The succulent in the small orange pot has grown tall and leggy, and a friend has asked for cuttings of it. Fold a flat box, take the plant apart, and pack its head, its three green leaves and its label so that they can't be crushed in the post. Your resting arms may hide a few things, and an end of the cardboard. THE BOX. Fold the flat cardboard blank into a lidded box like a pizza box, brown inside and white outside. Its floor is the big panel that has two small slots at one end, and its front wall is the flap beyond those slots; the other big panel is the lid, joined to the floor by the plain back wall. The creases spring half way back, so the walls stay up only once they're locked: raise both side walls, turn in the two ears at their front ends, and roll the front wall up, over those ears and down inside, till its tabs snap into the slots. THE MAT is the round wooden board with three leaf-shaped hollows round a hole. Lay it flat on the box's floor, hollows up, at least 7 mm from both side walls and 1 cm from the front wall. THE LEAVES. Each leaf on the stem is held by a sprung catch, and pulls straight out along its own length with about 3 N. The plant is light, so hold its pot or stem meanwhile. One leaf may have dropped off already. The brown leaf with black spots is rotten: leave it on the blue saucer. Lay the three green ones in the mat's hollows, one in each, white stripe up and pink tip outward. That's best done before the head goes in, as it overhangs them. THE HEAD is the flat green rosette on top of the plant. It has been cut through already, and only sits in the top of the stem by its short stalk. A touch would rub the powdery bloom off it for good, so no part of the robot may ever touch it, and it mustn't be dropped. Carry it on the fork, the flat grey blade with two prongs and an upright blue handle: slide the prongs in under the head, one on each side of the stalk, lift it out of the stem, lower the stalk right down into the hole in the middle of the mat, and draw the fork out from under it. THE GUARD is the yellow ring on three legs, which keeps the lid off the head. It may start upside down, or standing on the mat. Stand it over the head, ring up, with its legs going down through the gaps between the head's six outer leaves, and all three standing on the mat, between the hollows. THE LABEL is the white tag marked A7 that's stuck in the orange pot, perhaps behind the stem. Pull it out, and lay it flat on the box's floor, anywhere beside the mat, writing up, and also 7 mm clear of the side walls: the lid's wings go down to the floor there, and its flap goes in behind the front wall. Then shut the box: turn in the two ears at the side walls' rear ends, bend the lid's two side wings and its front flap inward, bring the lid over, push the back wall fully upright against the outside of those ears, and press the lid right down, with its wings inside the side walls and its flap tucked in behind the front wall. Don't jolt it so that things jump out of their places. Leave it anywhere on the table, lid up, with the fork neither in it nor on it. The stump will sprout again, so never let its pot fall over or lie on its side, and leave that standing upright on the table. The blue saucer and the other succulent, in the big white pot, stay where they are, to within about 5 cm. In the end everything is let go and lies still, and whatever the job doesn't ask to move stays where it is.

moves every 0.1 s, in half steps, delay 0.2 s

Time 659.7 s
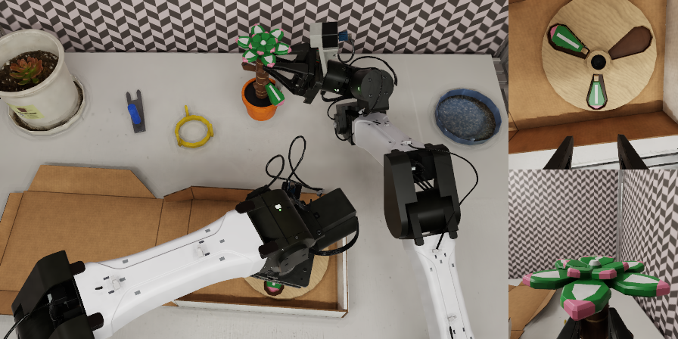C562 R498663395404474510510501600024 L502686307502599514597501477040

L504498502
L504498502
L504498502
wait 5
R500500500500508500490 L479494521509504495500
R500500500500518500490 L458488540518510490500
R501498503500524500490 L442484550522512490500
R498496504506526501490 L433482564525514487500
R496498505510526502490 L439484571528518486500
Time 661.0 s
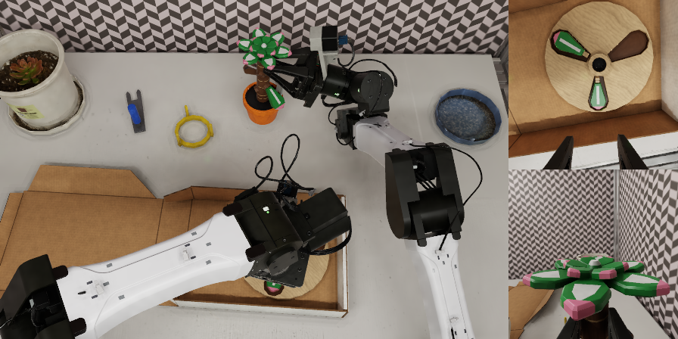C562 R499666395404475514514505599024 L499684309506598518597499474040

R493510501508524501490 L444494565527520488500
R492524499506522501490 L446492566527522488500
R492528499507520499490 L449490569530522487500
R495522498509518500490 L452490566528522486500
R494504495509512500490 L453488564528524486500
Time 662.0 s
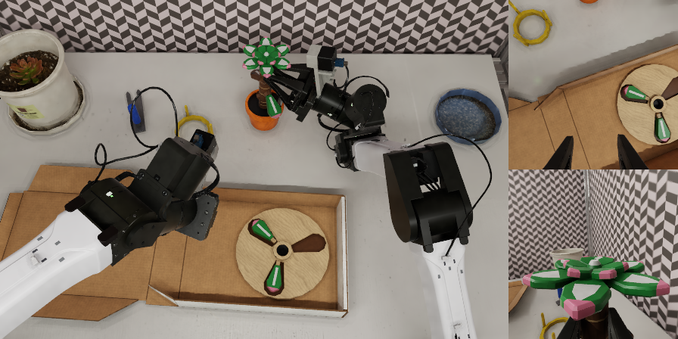C562 R500674397410476536536505593024 L471676332525585546591496459040

R490504484509496500490 L465480559531530481500
R490510484509496500490 L465480557531532479500
R490514484509496500490 L468478556531532481500
R490514484509496500490 L467476558533532480500
R490514484509496500490 L469474558533534480500
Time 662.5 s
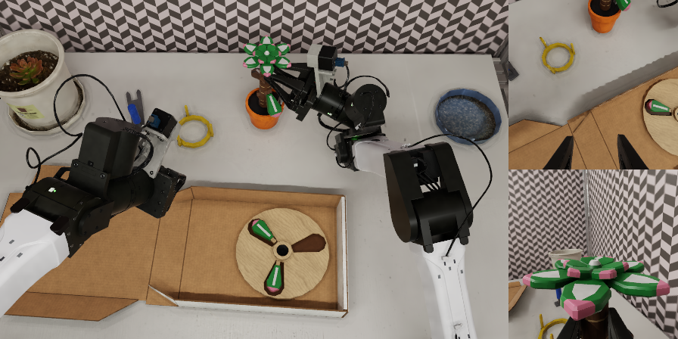C562 R500673398410476537537505593024 L458673343536575556587496450040

R490516484507496499490 L469478554533532480500
R489516486507496499490 L468480556533534480500
R489516486507496499490 L468486556531536479500
R489516486505496498490 L467488553531534481500
R491518487505496498515 L486488535524528487500
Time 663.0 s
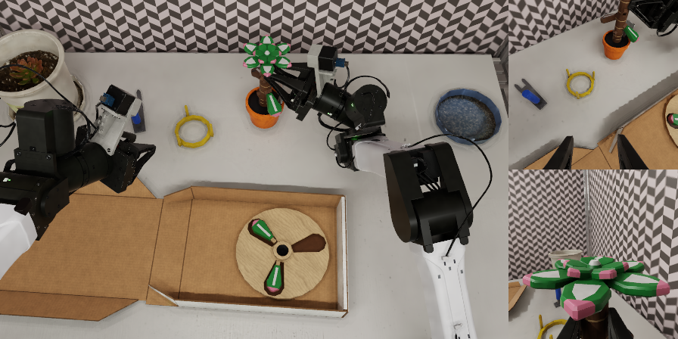C562 R500673397410475537537504593024 L446668355548560564581498441040

R493520490501496498515 L509482519520524489500
R496524494499496497512 L520480509517520492500
R498532499493498497500 L518484508512516492500
R499536502488498497500 L514490508510512493500
R498536504488498497500 L512492508507512494500
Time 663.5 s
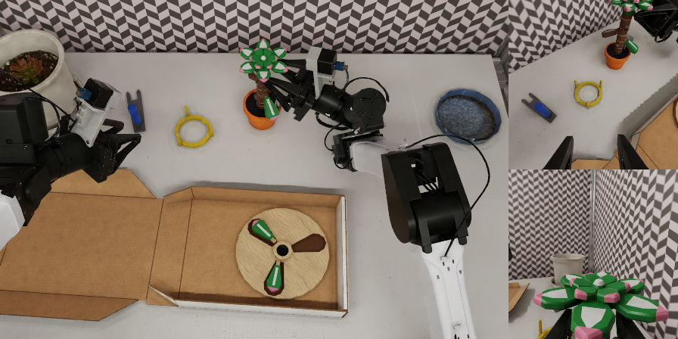C562 R499670395410471534536497593038 L441668359556553564576499435040

R526530492487498490500 L510494507506510496500
R555520481486498483500 L506498505503506497500
R552506482490498484500
R569462483500500485500
R574430481508498486500 L498504499
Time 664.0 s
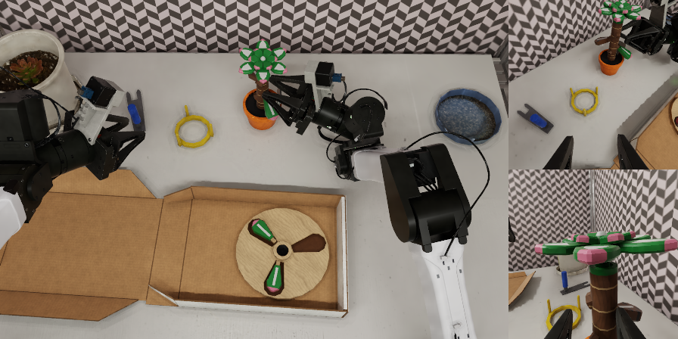C562 R502682393408480535535505594038 L444666360561549563572500431040

R556432477509498489500 L498506499
R560438475507500485500 L498506499
R565452468502502481500 L498506499
R556462468499502482500 L498506499
R559450463498508479500 L498506499
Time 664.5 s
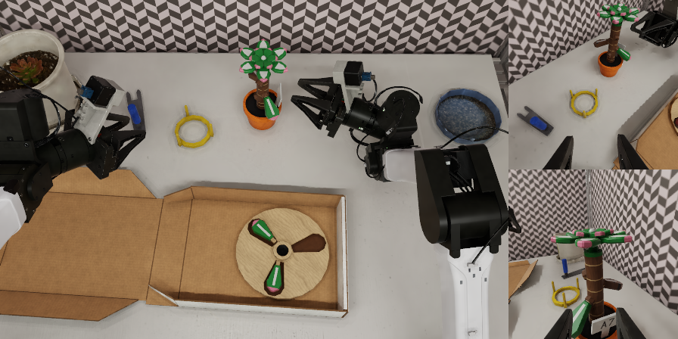C562 R515679390408489537537505593038 L444666361561548563572500430040

R563450458496516476500 L498506499
R554456459493516477500 L498506499
R559452461494520475500 L498506499
R566462462490524474500 L498504499
R559480463487522476500 L498504499
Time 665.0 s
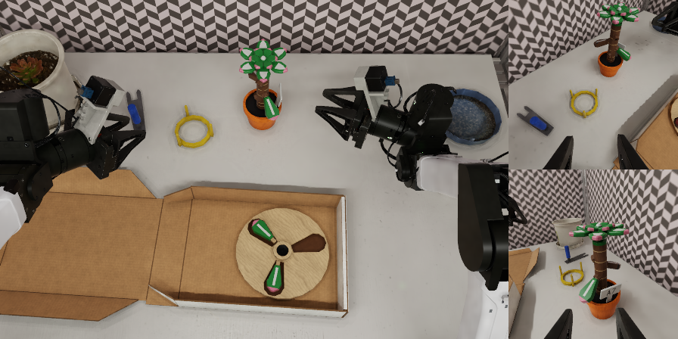C562 R525674382410504543543505590038 L444666361561548563572500430040

R565478459486522474500 L498504499
R569478455485524471500 L498504499
R560482455485520475500 L498504499
R564478452486522474500 L498504499
R559484452485520475500 L499504497
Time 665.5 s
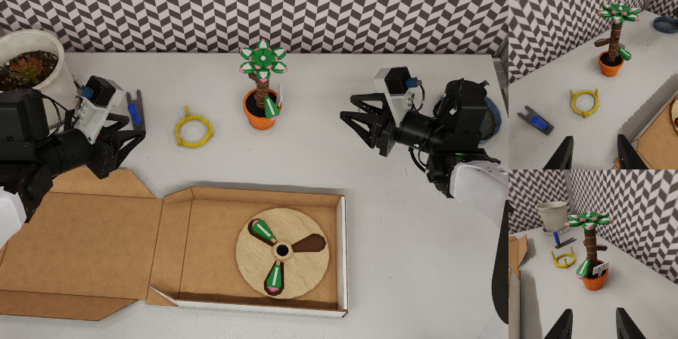C562 R537671375418521554556504583038 L444666361561548563572500431040

R558488450483520475500 L499504497
R542488462489516482500
R535488466491512485505
R532488468492512488505
R532484468492510488500
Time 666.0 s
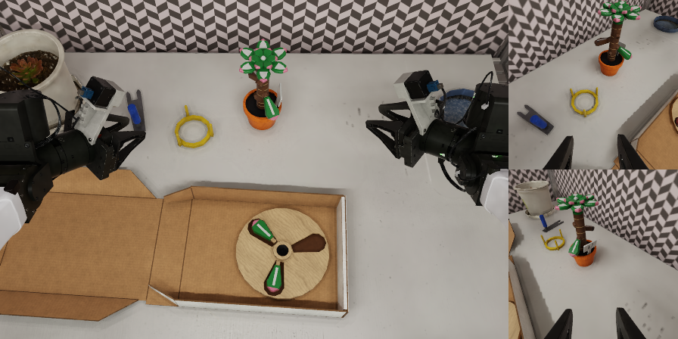C562 R546668368429536560565502576039 L444666361561548563572500431040

R531478470496510489500
R525474474498508490500
R523472478500508491500
R523470479501508492500
R523468479501508492500
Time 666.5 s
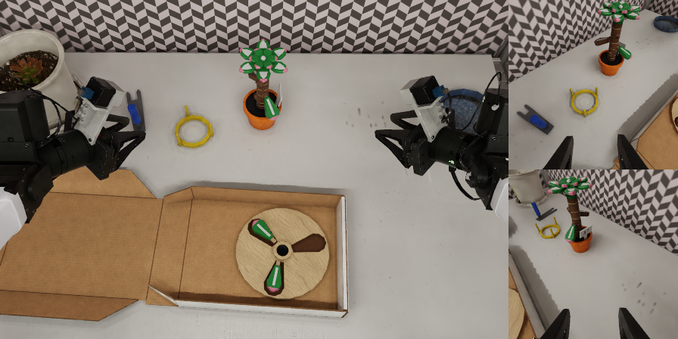C562 R551670364435545561569503572042 L444667361561548563572500431040

R522466481503506493500
R516468485504504495500
R511468490506502496500
R507468494507502499500
R507466494507502499500
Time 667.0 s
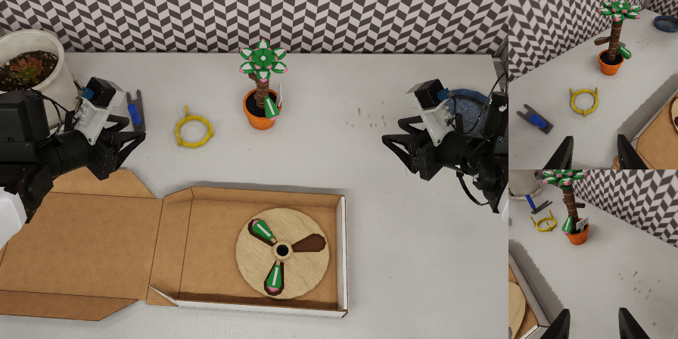C562 R553670362439549562572503570042 L444667360561549563572500431040

R506464496509502500500
R504464495509502500500
R503466497509500500500
R503478499
R502490501
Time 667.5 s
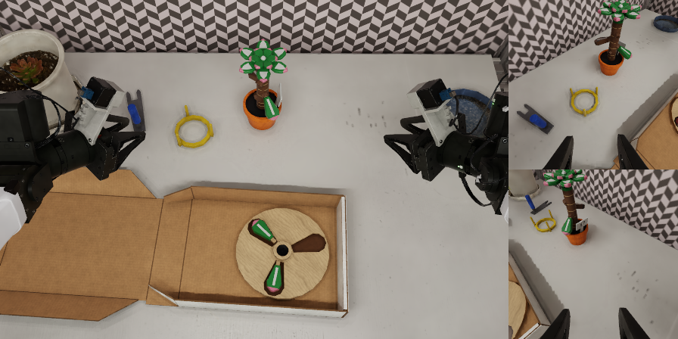C562 R554668361439548563572501569042 L444667360561549563572500431040

hold
R497496501
R497496501
hold
hold
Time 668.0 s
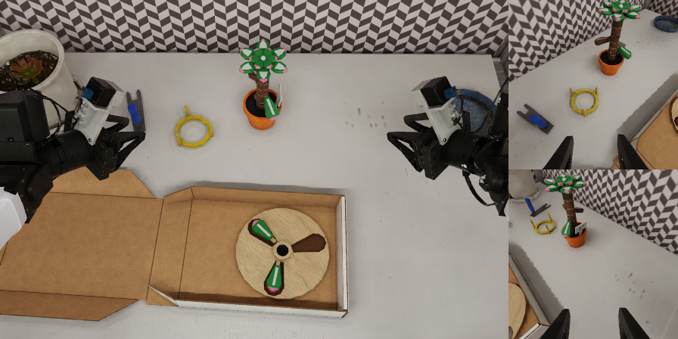C562 R554666361440548564573500569042 L444667360561549563572500431040

hold
hold
L525506518506508492500
L548512535511514485500
L561516545514520480500
L576516550515524476500
